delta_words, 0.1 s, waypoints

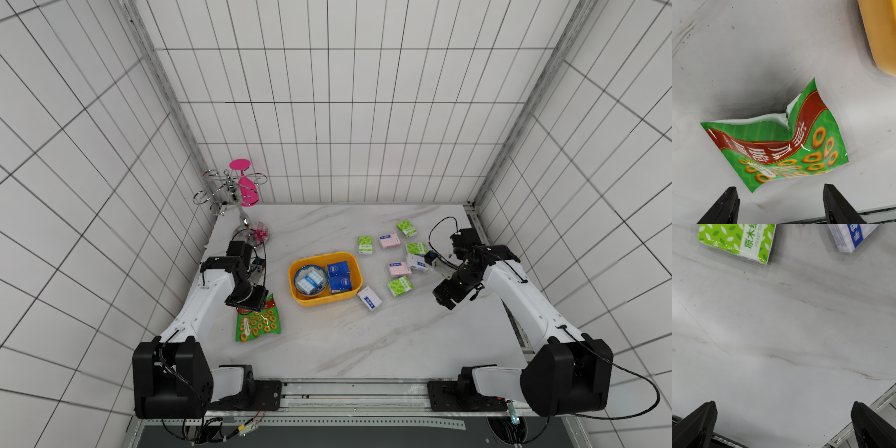R 335 746 367, 1 99 16, 77 -11 63, 93. L -253 779 342, 3 100 9, 98 -1 -22, 58. Camera 890, 0 76 65, 100 1 0

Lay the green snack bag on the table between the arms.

R right 0 tipaway 0 close 1 L right 25 down 10 away 30 tipnear 4 ccw 5 tipleft 1 open 1
